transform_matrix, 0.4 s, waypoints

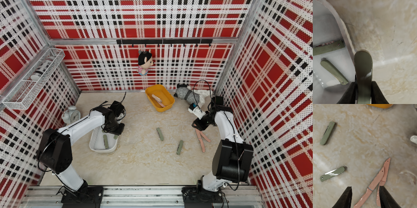R 346 -307 157, 34 35 -87, 70 -71 -1, 42. L 316 163 105, 14 -2 -99, -28 -96 -2, 21. Camera -120 -73 902, 64 0 -77, 0 -100 0
right matrix: 0.622 0.704 0.343 0.346 0.611 -0.710 0.349 -0.307 0.490 -0.008 -0.872 0.157; gripper: 0.042
left matrix: 0.952 -0.275 0.136 0.316 -0.275 -0.961 -0.018 0.163 0.136 -0.020 -0.991 0.105; gripper: 0.021

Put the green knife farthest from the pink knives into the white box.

right matrix: 0.622 0.704 0.343 0.347 0.610 -0.710 0.351 -0.307 0.491 -0.009 -0.871 0.157
left matrix: 0.948 -0.275 0.157 0.314 -0.273 -0.961 -0.036 0.220 0.161 -0.009 -0.987 0.114; gripper: 0.008
